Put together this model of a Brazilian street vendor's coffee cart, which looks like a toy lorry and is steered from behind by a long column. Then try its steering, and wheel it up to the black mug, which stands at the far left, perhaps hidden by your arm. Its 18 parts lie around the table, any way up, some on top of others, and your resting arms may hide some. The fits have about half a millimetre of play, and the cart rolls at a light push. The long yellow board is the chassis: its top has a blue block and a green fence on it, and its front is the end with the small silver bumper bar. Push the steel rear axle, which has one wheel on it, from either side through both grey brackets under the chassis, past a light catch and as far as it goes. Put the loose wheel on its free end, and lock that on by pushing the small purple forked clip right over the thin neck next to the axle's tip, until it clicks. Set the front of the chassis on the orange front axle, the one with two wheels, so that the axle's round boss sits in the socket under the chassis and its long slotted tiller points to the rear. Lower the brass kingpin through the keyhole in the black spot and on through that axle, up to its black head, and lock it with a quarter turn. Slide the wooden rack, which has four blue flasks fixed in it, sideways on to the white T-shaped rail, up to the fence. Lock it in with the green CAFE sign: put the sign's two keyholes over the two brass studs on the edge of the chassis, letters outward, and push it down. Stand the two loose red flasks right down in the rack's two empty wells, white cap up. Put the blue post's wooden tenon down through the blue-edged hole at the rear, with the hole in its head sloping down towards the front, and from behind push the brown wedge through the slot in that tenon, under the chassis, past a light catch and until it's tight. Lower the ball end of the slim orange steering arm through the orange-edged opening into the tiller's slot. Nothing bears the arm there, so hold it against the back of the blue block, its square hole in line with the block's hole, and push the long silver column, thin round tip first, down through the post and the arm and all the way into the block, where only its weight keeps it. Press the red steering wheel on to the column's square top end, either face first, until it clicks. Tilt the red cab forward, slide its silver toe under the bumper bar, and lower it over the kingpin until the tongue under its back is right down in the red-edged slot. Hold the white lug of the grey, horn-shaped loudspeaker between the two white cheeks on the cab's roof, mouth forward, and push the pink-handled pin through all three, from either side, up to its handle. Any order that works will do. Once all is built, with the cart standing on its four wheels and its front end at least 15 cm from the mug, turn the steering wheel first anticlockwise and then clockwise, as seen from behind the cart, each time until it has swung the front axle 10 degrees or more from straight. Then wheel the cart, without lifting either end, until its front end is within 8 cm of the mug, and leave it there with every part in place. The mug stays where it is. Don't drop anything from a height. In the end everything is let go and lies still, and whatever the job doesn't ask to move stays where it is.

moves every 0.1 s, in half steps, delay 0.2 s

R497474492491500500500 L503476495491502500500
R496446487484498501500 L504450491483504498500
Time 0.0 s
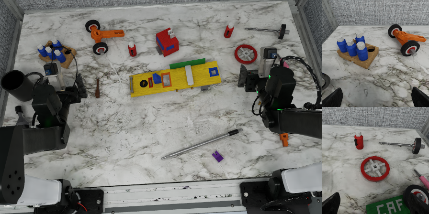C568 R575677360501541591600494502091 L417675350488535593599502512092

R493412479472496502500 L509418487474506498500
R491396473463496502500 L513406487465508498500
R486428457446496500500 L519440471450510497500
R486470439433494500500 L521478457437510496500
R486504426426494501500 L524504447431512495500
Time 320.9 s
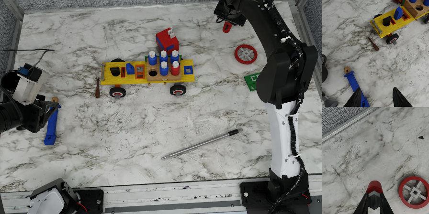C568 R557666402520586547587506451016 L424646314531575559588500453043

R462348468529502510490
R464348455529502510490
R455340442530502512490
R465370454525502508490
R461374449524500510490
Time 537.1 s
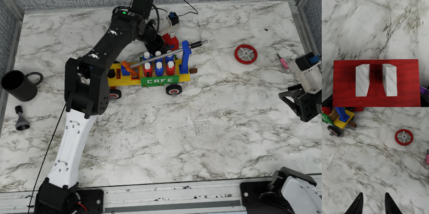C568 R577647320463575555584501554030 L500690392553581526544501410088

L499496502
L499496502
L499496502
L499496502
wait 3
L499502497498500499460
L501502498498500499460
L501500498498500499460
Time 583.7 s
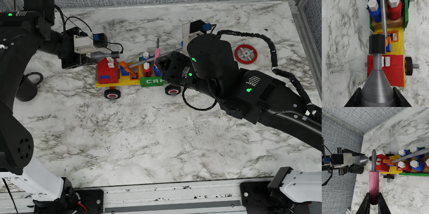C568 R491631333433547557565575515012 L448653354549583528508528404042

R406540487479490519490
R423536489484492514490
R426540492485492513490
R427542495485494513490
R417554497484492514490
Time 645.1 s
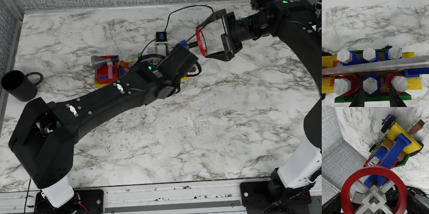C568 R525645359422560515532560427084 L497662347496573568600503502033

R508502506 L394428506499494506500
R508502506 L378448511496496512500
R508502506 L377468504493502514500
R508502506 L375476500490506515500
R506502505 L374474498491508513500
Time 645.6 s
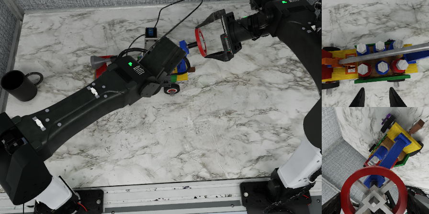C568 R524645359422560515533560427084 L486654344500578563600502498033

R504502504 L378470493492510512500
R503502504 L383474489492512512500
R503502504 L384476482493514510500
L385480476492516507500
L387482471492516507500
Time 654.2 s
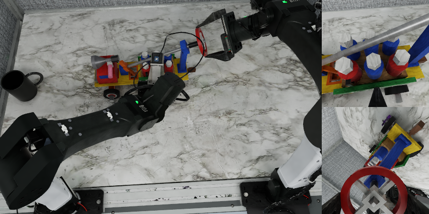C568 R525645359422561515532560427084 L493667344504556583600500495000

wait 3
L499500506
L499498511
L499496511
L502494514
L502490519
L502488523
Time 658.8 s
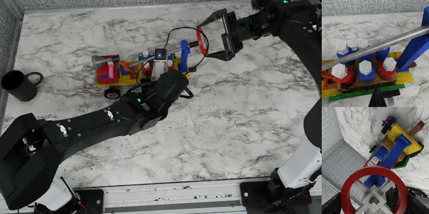C568 R525645360422561516532560427084 L497660343509553584600495492000

L384472473472506529500
L375476482470510530500
L386486477468516529500
L404502468466522528500
L438520463470520525500
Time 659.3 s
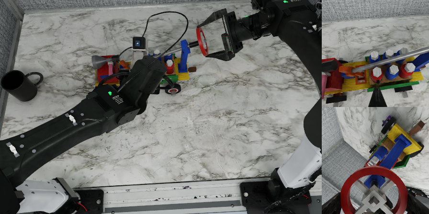C568 R525645360422561516532560427084 L479648344504558581600501495000

L440520459469520522500
L435516456470522521500
L415506455469522518500
L434506458475518514500
L443508449474522512500
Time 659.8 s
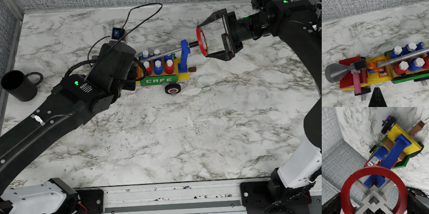C568 R525645360422561516532560427084 L467646343503567574599508488000

L442518442472524511500
L424518438468524511500
L443516445473520509500
L453520437475524505500
L455524429474528503500
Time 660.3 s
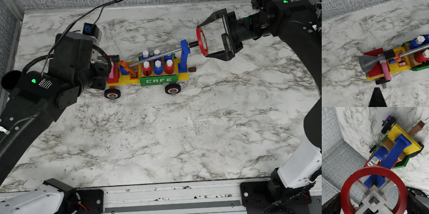C568 R525645360422561516532560427084 L450642340504572569598511483000

L439522421472528502500
L457528429474524503500
L469534422474530498500
L472536417477534493500
L461534412480532490500
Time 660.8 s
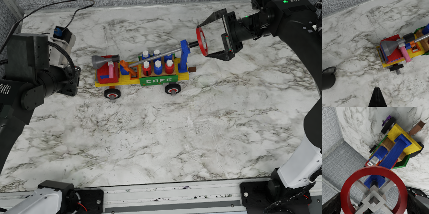C568 R525645360422561516532560427084 L437640333508576564596512474000

L477536417482530491500
L498546423484534488500
L509552433486532484500
L509552437488528483500
L514546445490526484500
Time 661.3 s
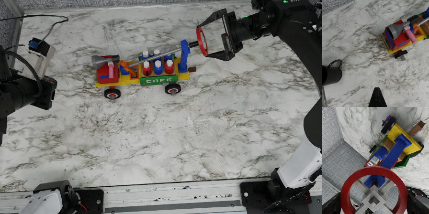C568 R525645360422561516532560427084 L425639324514576563594510467000

L520538452493524483500
L522536455493522483500
L524536456493520483500
L525536459491520482500
L525536459491518482500
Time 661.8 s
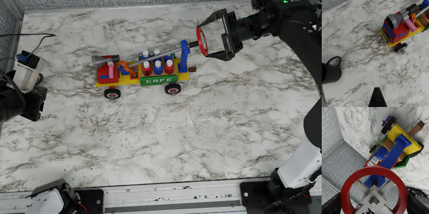C568 R525645360422561516532560427084 L421641320520574564592509461000

L526534461491516482500
L531534464488514483500
L536532469488514483500
L535530470487512485500
L535530470487510485500
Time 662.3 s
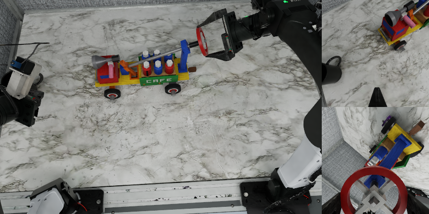C568 R525645360422561516532560427084 L419642318523573564590509458000

L532530471487508485500
L529526474489506486500
L520514483492504489500
L512506490496502494500
L504502496
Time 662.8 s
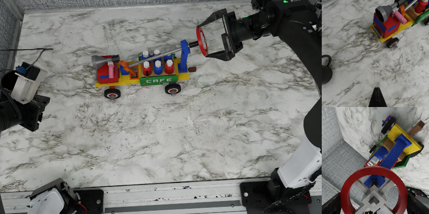C568 R525645360422561516532560427084 L423646315530574560589501454000

hold
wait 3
R497500501509496500500
R497500501519490503500
R496500503528486503500
R498500499534484504500
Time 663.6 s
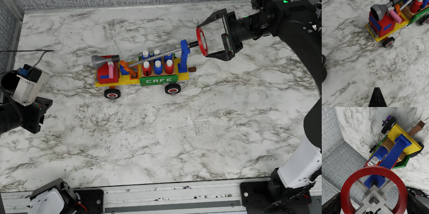C568 R525645360422560516533561428084 L424646314532574559588499453000

R504500497536484500500
R505500498538486499500
R507500499538486499500
R509500500538486499500
R509502500538486499500
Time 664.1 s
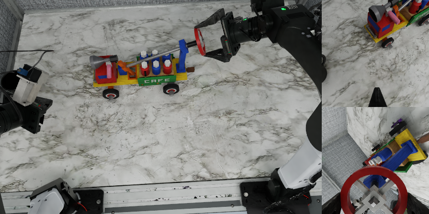C568 R524645360418554519537575445084 L424646314532574559588499453000

R509500500538484499500
R510500498538484499500
R510500498538484501500
R511500496527490500500
R511500496518494500500
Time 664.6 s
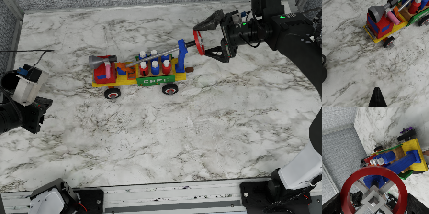C568 R523645361415548521540585467084 L424646314532574559588500453000

R511500496510498498500
R511502496508500497500
R513502497
R513502497
R511502496
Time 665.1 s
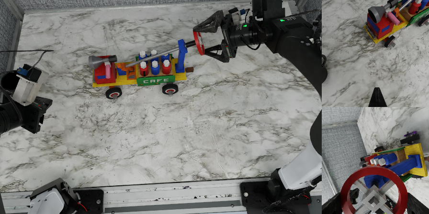C568 R523645361414546522541587474084 L424646314532574560588500453000

R508502497
hold
hold
hold
hold
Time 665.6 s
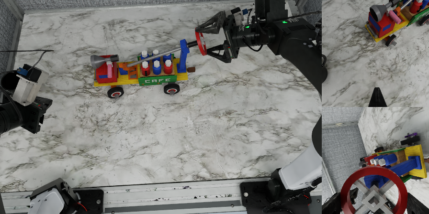C568 R524645360415546523541588475084 L424646314531574560589500453000

R498502499487506498500
R496500498479512498500
R498500499470516498500
R498498499465518498500
R496498500463518497500
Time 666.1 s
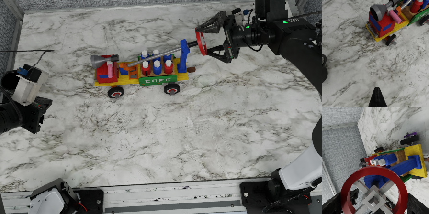C568 R525645360415548524540586470084 L424646314531574560589500454000

R494500499461518498500
R491500500461516498500
R490500502460516500500
R491500504460516500500
R490500502460518500500
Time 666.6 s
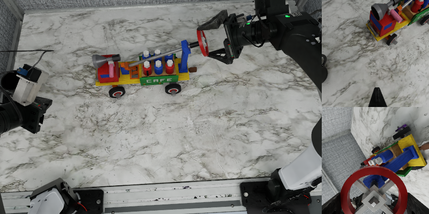C568 R526645360420555522538577449084 L424646314531574560589500454000

R490500502460518500500
R490500502460518500500
R489500504460518500500
R489500504460518500500
R489500504460518500500
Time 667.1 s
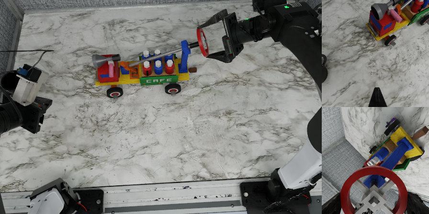C568 R526645359423561518533563430084 L424646314531574560589500454000

R489500504460518500500
R489500504460518500500
R490500502460518500500
R490498502460518500500
R490498502462518501500
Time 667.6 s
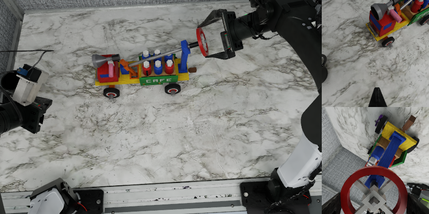C568 R525645359425565513527547416084 L424646314531574560589500454000

R489498504472512502500
R489496504481508502500
R488496505487504503500
R488498505492504503500
R488498505494502504500
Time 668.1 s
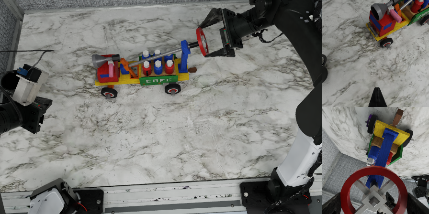C568 R526645359427567508520533408084 L424646314531574560589500454000

R488498505496502504500
R490496506
R491498504
R494496504
R496496503
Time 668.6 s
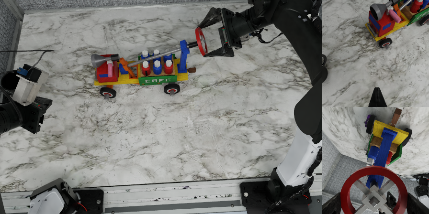C568 R525645359426567507519530407084 L424646314531574560589500454000

R498496504
R498496504
R498496504
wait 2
R497498501511498501500
R495498502520494501500
R495500502529490501500
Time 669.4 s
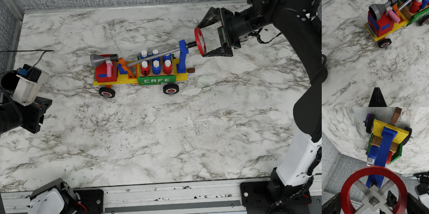C568 R524645359426567506519530406084 L424646314531574560589500454000

R498498499536488500500
R504498500539486497500
R507498504542486496500
R507498504544484497500
R508498502544484497500
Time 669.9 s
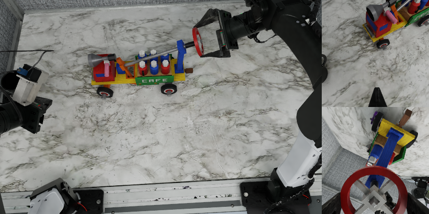C568 R522645359423563511524544414084 L424646314531574560589500454000

R507498504546484498500
R507498504546484498500
R510498503546484498500
R510496503544484497500
R510496503544484497500
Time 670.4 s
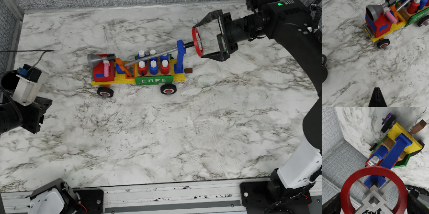C568 R522645359420558516531562428084 L424646314531574560589500454000

R508496502544484497500
R510496503546484498500
R510496503546484498500
R510496503545484500500
R511496501545486500500
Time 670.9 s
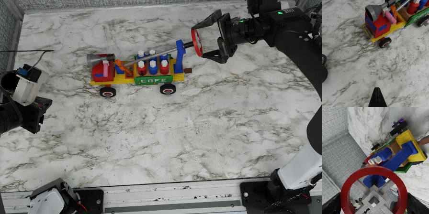C568 R522645360418554520537576447084 L424646314531574560589500454000

R504496502537488498500
R496496503530490497500
R483496503521492497500
R473496505519494498500
R458496504516494499500
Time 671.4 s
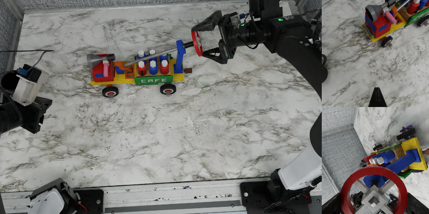C568 R522645360416550522539583461084 L424646314531574560589500454000

R446496505513492500500
R443498507511494501500
R445498508509494500500
R445498506507496499500
R447498507505496498500
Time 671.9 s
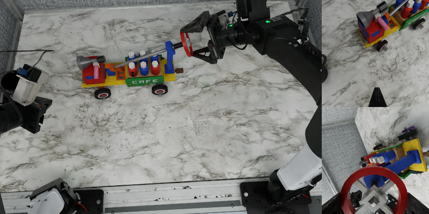C568 R512645359415549519541585467084 L424646314531574560589500454000

R448498505505496498500
R446498505505496498500
R449498504505498498500
R453498504505498498500
R468498506
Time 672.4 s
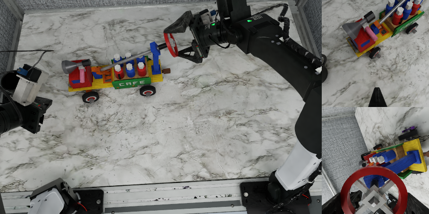C568 R501645359414549515543585470084 L424646314531574560589500454000

R474498507
R479498507504500500500
R479498507
R478498505
R478498505507500499500
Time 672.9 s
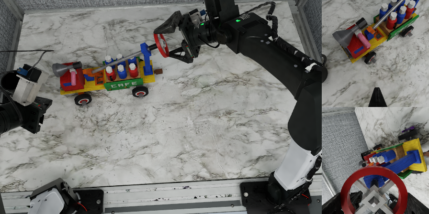C568 R495645358414549513544585470084 L424646314531574560589500454000

R482498505507500499500
R483498507505500498500
R484498505
R488498505
R493498505
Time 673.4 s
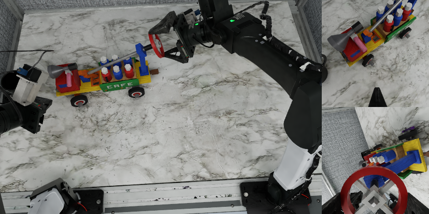C568 R492645358414549512544585471084 L424646314531574560589500454000

R496498507505502498500
R496498507
R497498505
R497498505
R497498505
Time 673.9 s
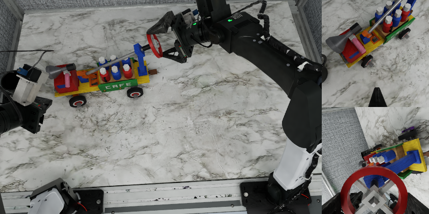C568 R491645358414549512544585471084 L424646314531574560589500454000

R497498505
R499498506
R502498505
R502498505
R502498505
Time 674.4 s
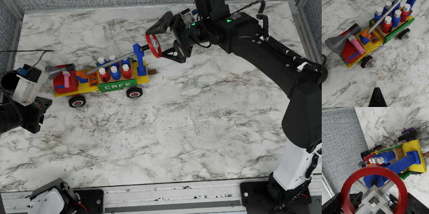C568 R491645358414550513545585472084 L424646314531574560589500454000

R501498503
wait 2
R488498501
R476498499501502503500
R467498499
R462498495501500503500
R463498497
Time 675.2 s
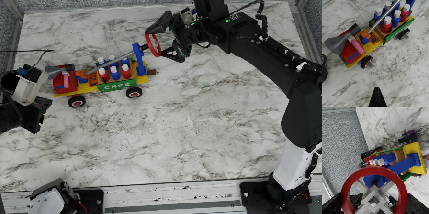C568 R490645359414549514545585473084 L424646314531574560589500454000

R468498497497498501500
R470498501
R476498499
R481498497
R483498498497500501500
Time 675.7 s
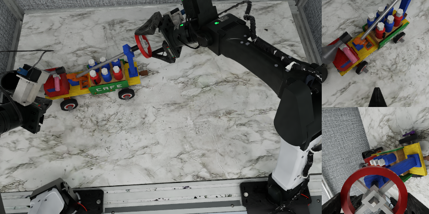C568 R482645358413548512545586475084 L424646314531574560589500454000

R483498498
R486498497
R486498497
R485498499
R487498500
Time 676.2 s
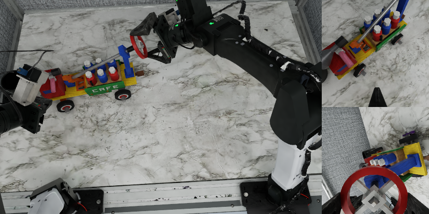C568 R480645357413548512545586476084 L424646314531574560589500454000

R491498500
R496498500
hold
hold
hold
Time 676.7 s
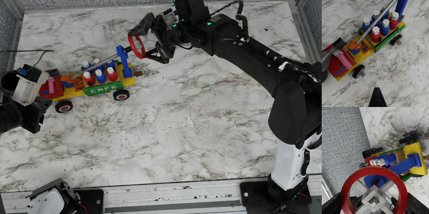C568 R479645357413548511545586475084 L424646314531574560589500454000

hold
hold
hold
hold
hold
hold
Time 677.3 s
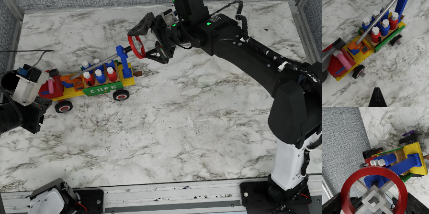C568 R478645357413549512545586474084 L424646314531574560589500454000

hold
R498498499492502498500
R495498497484506496500
R496500498474510494500
R499502493468512493500
R502502492466514492500
R505502494464516491500
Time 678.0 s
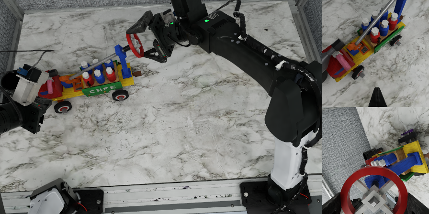C568 R477645358414551510545582465084 L424646314531574560589500454000

R507504495464516491500
R507504495462516490500
R506504492462516490500
R508504493462518490500
R509504491462518490500
